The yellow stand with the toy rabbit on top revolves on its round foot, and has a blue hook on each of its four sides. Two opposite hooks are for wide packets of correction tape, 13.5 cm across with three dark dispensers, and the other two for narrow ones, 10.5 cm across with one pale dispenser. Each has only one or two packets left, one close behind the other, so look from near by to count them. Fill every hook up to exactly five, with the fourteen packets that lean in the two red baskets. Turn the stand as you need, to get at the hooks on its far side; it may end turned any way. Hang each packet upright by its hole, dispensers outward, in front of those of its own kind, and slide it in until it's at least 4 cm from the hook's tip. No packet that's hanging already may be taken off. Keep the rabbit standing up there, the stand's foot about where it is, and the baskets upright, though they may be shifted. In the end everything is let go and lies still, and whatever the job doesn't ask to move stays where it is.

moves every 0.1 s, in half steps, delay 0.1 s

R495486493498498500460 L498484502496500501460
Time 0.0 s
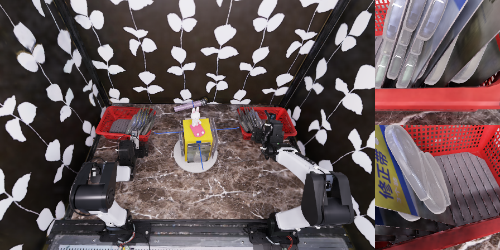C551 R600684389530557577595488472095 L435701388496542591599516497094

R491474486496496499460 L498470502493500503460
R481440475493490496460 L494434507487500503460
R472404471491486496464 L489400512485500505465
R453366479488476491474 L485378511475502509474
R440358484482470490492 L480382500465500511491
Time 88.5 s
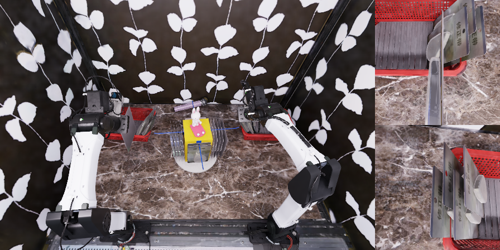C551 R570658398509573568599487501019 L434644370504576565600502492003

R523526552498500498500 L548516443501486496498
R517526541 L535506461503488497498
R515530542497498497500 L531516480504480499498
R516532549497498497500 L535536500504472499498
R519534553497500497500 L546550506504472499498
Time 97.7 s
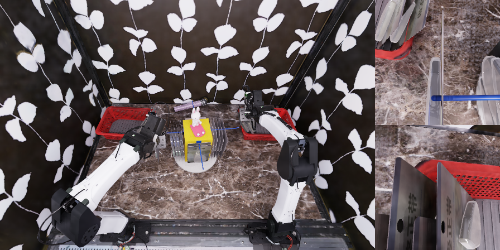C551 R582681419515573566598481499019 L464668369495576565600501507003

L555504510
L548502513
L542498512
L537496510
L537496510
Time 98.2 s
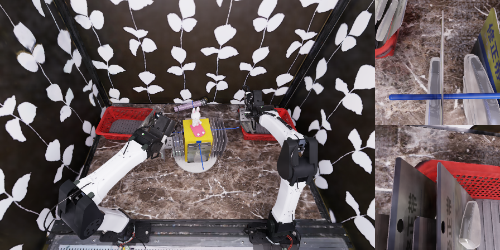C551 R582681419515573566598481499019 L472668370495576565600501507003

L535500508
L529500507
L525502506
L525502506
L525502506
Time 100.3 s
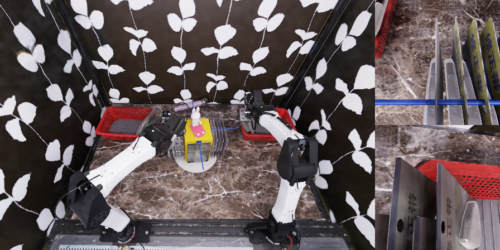C551 R582681419515573566598481499019 L479667371494576565600501508012

L503448488500500500494
L503438478500500500494
L511458449495512503500
L517482426491522504500
L509502434488520506500
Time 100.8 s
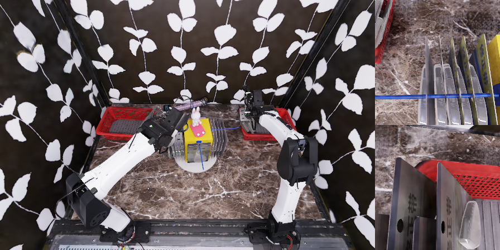C551 R582681419515573566598481499019 L483657366498575566600500502002

L512500429489528502500
L519504422487536501500
L519508435489534504500
L530510431487540503500
L534512430485546505500
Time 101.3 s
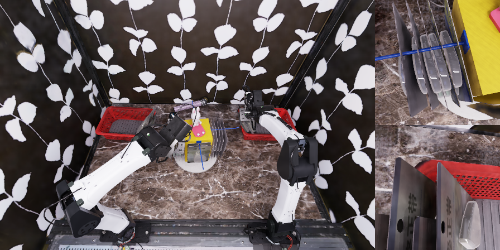C551 R582681419515573566598481499019 L488655355509577563599500485002

L545514428482552506500
L553512428482556506500
L564510443484558507500
L576504455485558505500
L589508467484558507500
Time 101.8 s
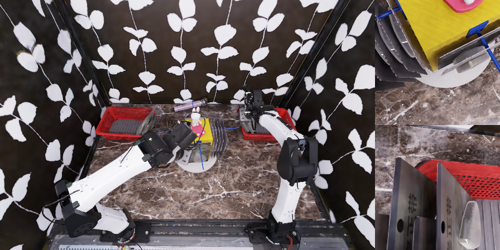C551 R582681419515573566598481499019 L498656344523583551590502456002

L595514468484558509500
L572514473487544505500
L567514474488542506500
L571512475488540506500
L572510479491536504500
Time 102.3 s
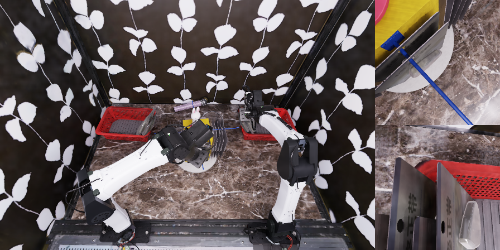C551 R582681419515573566598481499019 L514658342531587538575502434002

L568532480491528502500
L555550484493520503500
L541562489494514499500
L532576493496510499500
R508500500500500498500 L512574492496508499500
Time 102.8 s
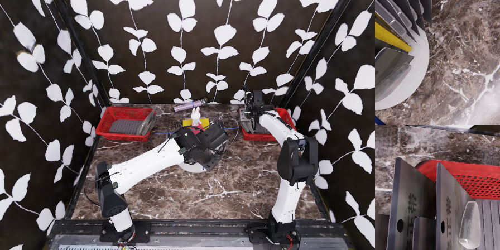C551 R582681419515573566598481499019 L523666340531590532568502427002

R518500500499500494500 L503556495497508495500
R531500499498500489500 L489528493500506492500
R545500500499500487500 L472506490500506492500
R549498499497500485500 L448498486499506496500
R550498497497500485500 L431498489497506497500
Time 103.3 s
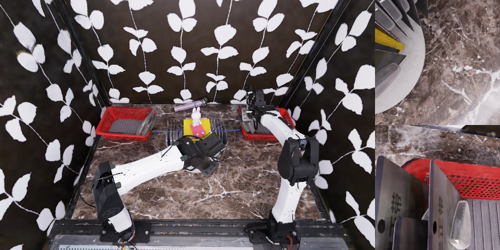C551 R587681419519573566597476498019 L521673339533589532567502426002

R539500499499500487500 L414502491496504499500
R529500498498498489500 L406504491496506499500
R517500498499498494500 L428506490496506499500
R509500498499498496481 L431506497496508501500
R504500499500500498481 L428510502496508501500
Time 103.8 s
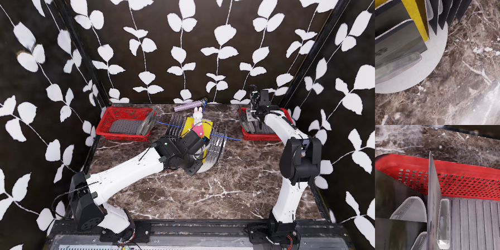C551 R592681419523573565596471499006 L507671340534588532568501427002

R504500499500500498494 L425514506495508503500
L417514512495508503500
L420514517495510503500
L427514514495512503500
L430514521495512503500
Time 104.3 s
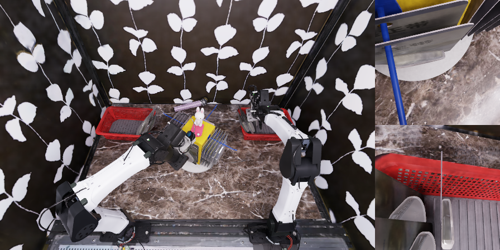C551 R592681419523573565596471499003 L491671347533588534570501429002

L435514526496514501500
L443512524494514501500
R503490497 L447512533494514501500
R503480497 L454512541494514501500
R503478497 L468506540497514497500
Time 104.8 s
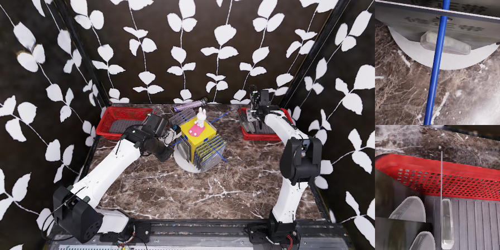C551 R593680419523572565596470499003 L478673356531590531570501428002

R504462493499500504498 L476500544501512496500
R500444492498500508498 L481498547501512496500
R496420489501500513498 L483496558501510494500
R491408486500498516498 L481496565501510494500
R487408477499498522498 L487496557501510494500
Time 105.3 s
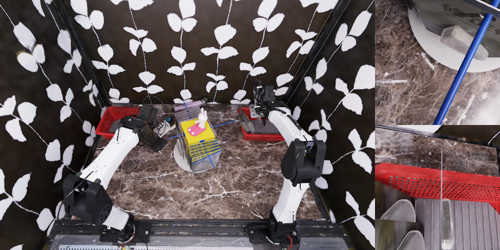C551 R595668418523571567596471498003 L472673367531590530568500427002

R484414472496498528498 L493496548501508494500
R484446470492498525498 L499496531501508494500
R481454459490498528498 L503496525501508494500
R477460448487496530498 L503496525501506494500
R478462452490498528498 L503496523502506492500
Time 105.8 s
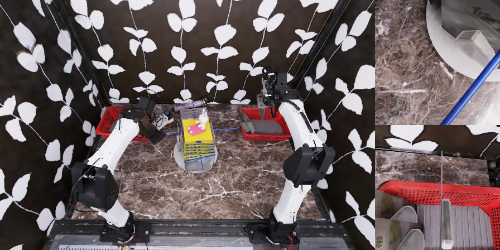C551 R595653414516572567598481497003 L470674375531591529567501426002

R478464436492498527498 L504486509502506492500
R475474421494498525498 L504474493502506492500
R475488429493498523498 L505472487502506492500
R476500425493498521498 L506454483502504492500
R478510425494498519498 L504436480500504492500
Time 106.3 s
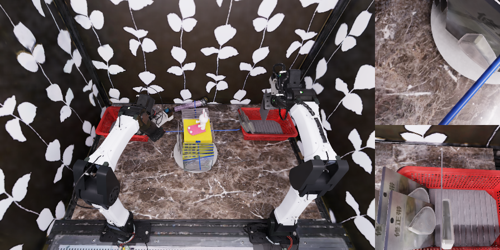C551 R594643401509572569600490497003 L470671376531590529567501426002

R480522434490498518498 L506432483502504492500
R478512436494498517498 L497440493504496493518
R476510433496498516498 L488460499501488494518
R475518437495498513498 L485472501499486494510
R471514436497498512498 L475478519506476493500
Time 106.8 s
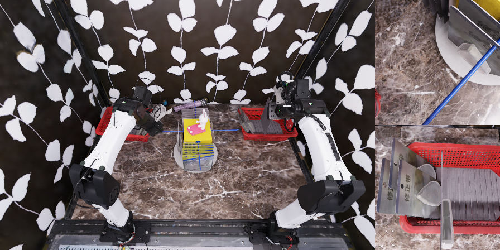C551 R593644385506574567600495498003 L469659377531588535570504428019

R465514435497496512498 L466488531510468494500
R469520446495496511498 L470492532512470494500
R448530458495494511498 L466494542516466493500
R432544466493492511498 L463492547520462494500
R437548480494494509498 L468488540518468494500
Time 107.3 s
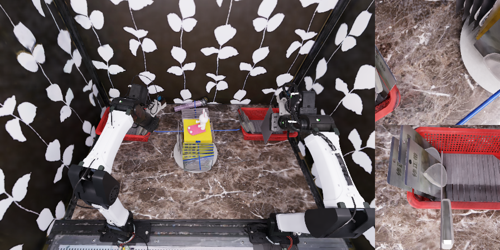C551 R588646372502574567600497501003 L463660383523587544582507443019

R440550493496498507498 L464486549524464495500
R441552505502504509498 L460490559525460497500
R436556512502504509498 L456508568527454500500
R441552517504506509498 L455520574527454500500
R456534523506508508498 L461524563523462499500
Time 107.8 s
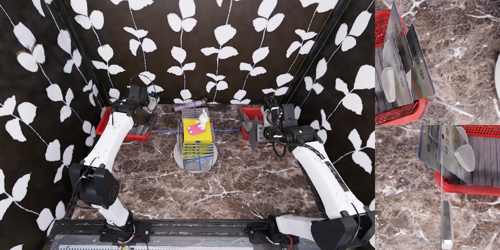C551 R577657370499575566600498504003 L457661392510581557593514465019

R464526523506508508498 L466528558520468500500
R468520522505506507498 L473530555518474500500
R469520518503506507498 L477532548515478499500
R472522516499504506498 L481530541513482499500
R474526515497504505498 L482524535511486498500
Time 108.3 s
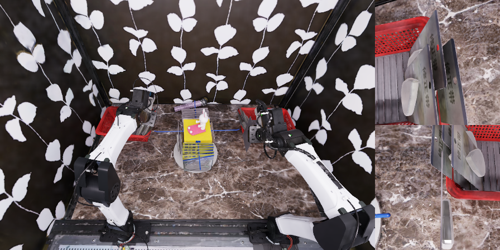C551 R572659372500572570600499501003 L452667400498577564597518481019

R476528515495504503498 L486520528509488498500
R474532515495502503498 L488520524508490500500
R475534513493502503498 L487524522506492499500
R477532513493502503498 L489526520504492499500
R476532515493502503498 L490526518504492499500
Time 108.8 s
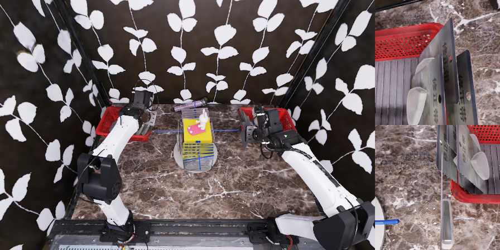C551 R570660373500571570600499500003 L451669404494574567597520488019

R478530514493502505498 L491524514504494499500
R481528510493502505498 L493518511
R484526509493500503498 L496514507
R484526507493500503498 L496512507
R484526507493500503498 L497514505
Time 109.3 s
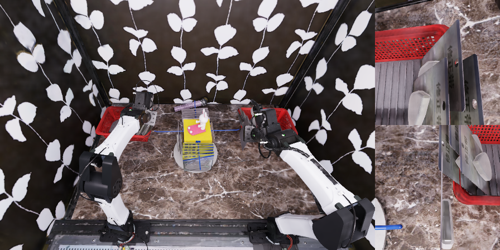C551 R570660374500571571600500500003 L450670405492573568597520490019

R485526505493500503498 L497514505
R487522503493500503498 L497512503
R491514502 L497508503
R496504501
hold
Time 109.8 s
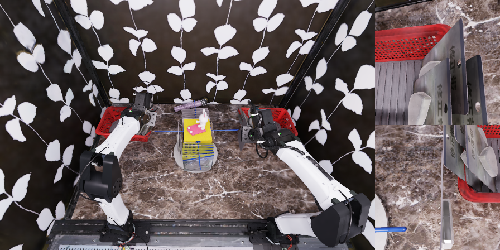C551 R568664375500573568600500499003 L449672406491573568598520491019

hold
hold
hold
hold
hold
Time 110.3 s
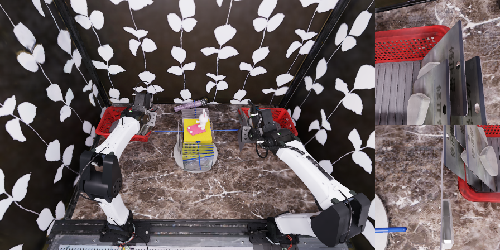C551 R568664375500573568600501499003 L450672406492573568598519491019

hold
hold
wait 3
R494502501 L497506497
R490504500498496500498 L495514497
R486508499 L497522497
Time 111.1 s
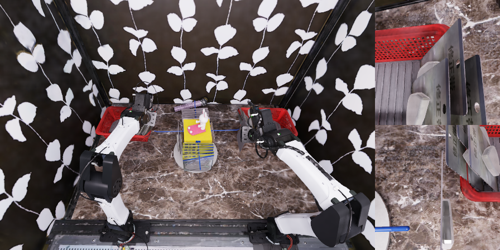C551 R567664374499573568600501501003 L449674405492573567598519491019

R486508499498496498498 L498522498
R484508498498496498498 L502518500
R486508499498496498498 L502514502
R494508501 L503500505506500499500
R496506501498498498498 L503496507507500497500
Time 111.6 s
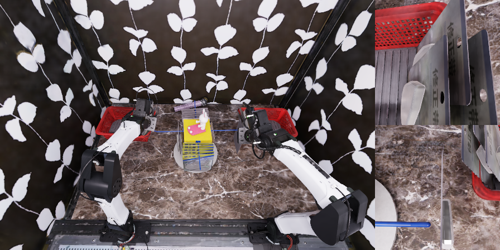C551 R563665374497574567600501504003 L449681404491575565598520490019

R494508501 L503496507509500498500
R494506501 L501498504506500499500
R492508500498498498498 L502496502
R492508500498498498498 L501484506506500499500
R486510499497496497498 L501484506506500499500
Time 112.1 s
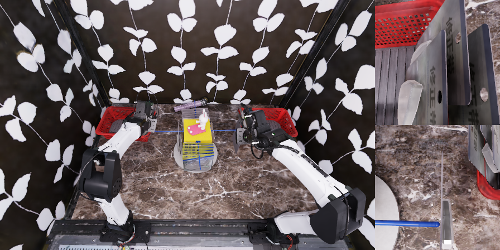C551 R562666374497575566600500505003 L449683404492574566598519490019

R482512498496494499498 L501486504
R484508496 L501486504
R494502499 L502486502
L502488502
L502488500
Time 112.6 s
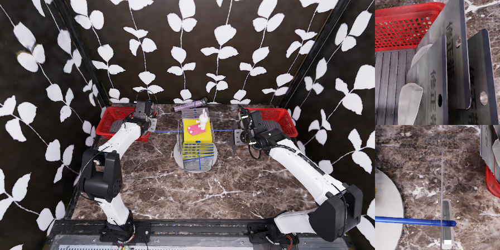C551 R560668374495576565600500508003 L449682404492574567598519491019

L502490500
L500490500
L500490500
L500490500
L500492500
L500492500
L500494500
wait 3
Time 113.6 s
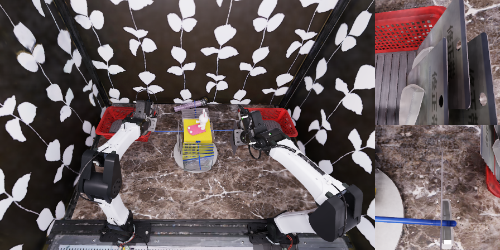C551 R560668374495576565600500508003 L449681404492573568598519491019

hold
R494500501502506500498 L491500502500500502500
R485502501502510500498 L483500502499500506500
R471504502502510498498 L469498503500500510500
R458502505502510500498 L456498502499500514500
R448498505504510501498 L450498503498500516500
R441492505504510501498 L448498503498500518500
R440492503504510499498 L459498501498500516500
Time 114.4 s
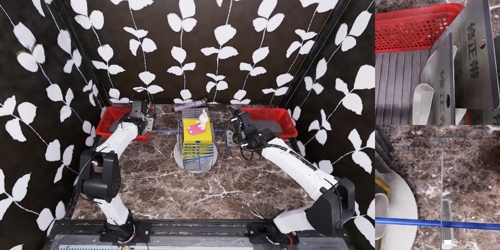C551 R549670373496576565600500507003 L442681405487573567597524492019

R442492503502510498498 L467498501499502514500
R449494499502510498498 L479498501498502510481
R455496498500510498498 L487500501498502508481
R466498496501510496498 L492500500499502506494
R474500498501510496498 L494500499
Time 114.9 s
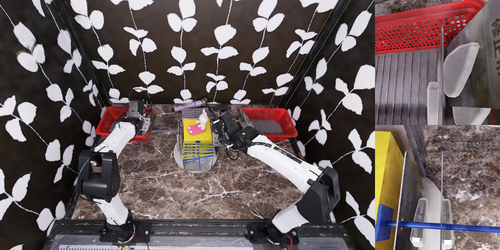C551 R535669373495575565600501507003 L439681405484572567595529492003

R490500498501510496514 L496502499
R504498499501508496509 L494502499
R510494500501508496506 L494486501
R512494501501506494500 L494472501
R511482496501506494500 L493442503499500496498
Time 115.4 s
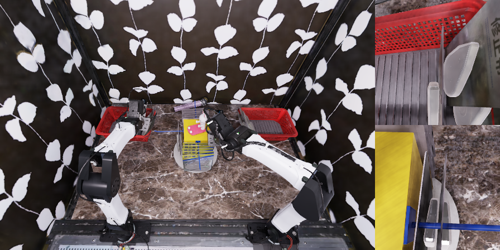C551 R533669373496575566600501505012 L439680405484573567595529491003

R510472492499506494500 L495418505500500492498
R508474490499504496500 L498434502498500491498
R510474490499504494508 L504440501495502487498
R515478487497504493508 L508450500489502483498
R515470487497504493505 L509440506489502477498
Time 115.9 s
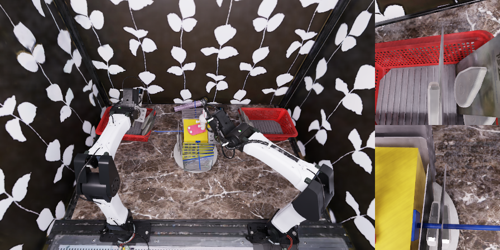C551 R533664373496575566600501505019 L437662407487570570596526492003

R525468497500504492500 L509442498488500473498
R534474504498506491500 L511460480482500469498
R543480508498506489500 L512474466478502468498
R557486519499506487500 L515494444478502470498
R568492527497504485500 L513512425479502473498
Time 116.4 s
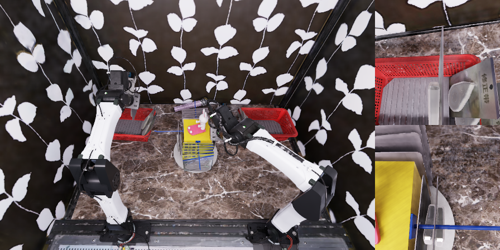C551 R536658374497574567600501502019 L436643406496570571599514493003

R571494532498502483500 L514522409481502475498
R568494534499500485500 L513512398488502481498
R566496535499498485500 L512502400494500482498
R565498539499496487500 L509504404495500485498
R545496529500496490500 L508512436494500488498
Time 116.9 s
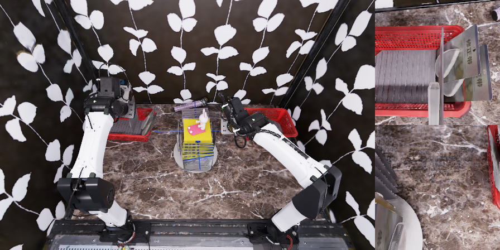C551 R551657382506575566600494498019 L437643387502574567600505492003

R540500534500496492500 L514520440494500490498
R542502542500496490500 L520526437492498492498
R550506552500496490500 L524530421492498492498
R561516559500498490500 L540532431495492493498
R558522560500496490500 L558544443497488493498
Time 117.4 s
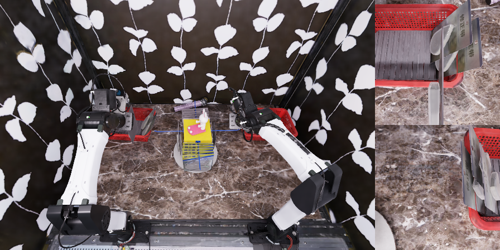C551 R561659389510574566599489497019 L439644372503574567600502493003

R547522556502496490500 L557554464495486495498
R543530555502496490500 L547566492497480495498
R538532552502494492500 L536568512501478496498
R537536547502496492500 L530566521503476497498
R534540542500496492500 L529550525505480495498
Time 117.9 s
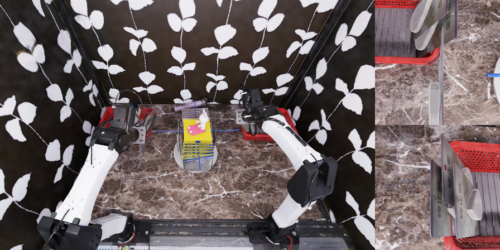C551 R571663400513573567599485496019 L451657366501577564600502496003

R525540534497496493500 L526532528507484495498
R520538529497496495500 L524526528507486495498
R518534522497498495500 L523530526503488497498
R515528516 L520534521500490498498
R513528513 L516532518498492500498
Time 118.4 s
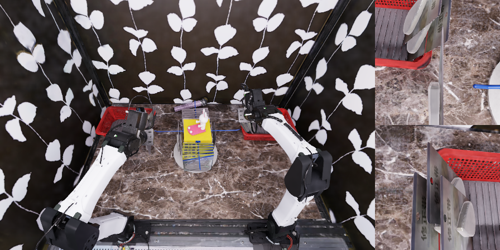C551 R575667405515572568598483497019 L456660369499574567600500501003

R514528511 L515530516498492500498
R514532511495498495500 L515528516498494500498
R512534509495498495500 L515530516496494499498
R512532509495498497500 L515532516496494501498
R511530507 L511530513496494501498
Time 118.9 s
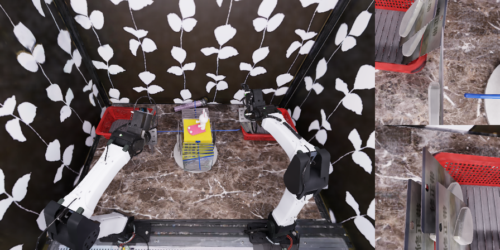C551 R576669407515572568598482497019 L458662371498573568600499503003

R509524504 L508524508
R508522502 L505522507
R504520499 L505522505
R506520499 L505522505
R506520499 L505522505
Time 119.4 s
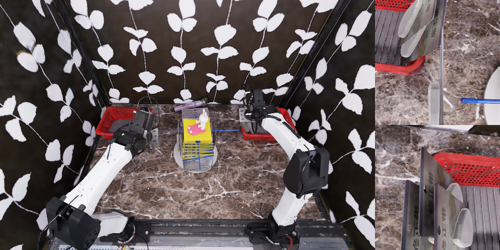C551 R576669408515572568598482498019 L458663372498573568600499504003

R506518499 L503522503
R504514499 L502514500
R500508498 L500506500
hold
hold
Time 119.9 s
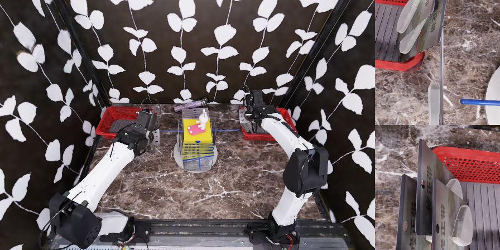C551 R577672408515573566598481498019 L459665372496574567600500506003

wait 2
R502504498 L504502499500502500498
R504512499 L511504498498504500498
R505520497 L515506497498506502498
R503520497 L517508498498506502498
R502510500 L513506499
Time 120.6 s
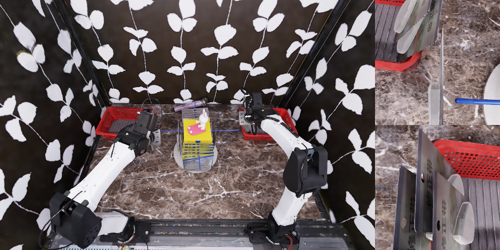C551 R578677407515574565598481499019 L461666372498575566600500504003

R500504500 L509506498498504502498
R500500502506500499500 L508506500
R500504500 L509506498498504502498
R500498500 L507506497
R502496502 L509506498
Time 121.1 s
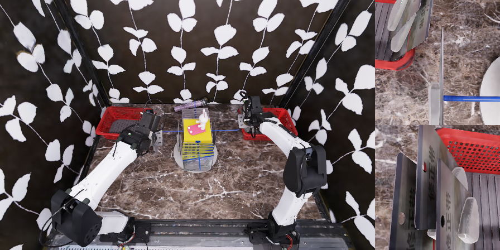C551 R578681406516574565598481499019 L462667372498575566600501502003

R500498502 L511506498498504502498
R500498500 L511506498
R500494500 L506504499
R500488500 L504502499
R502486500
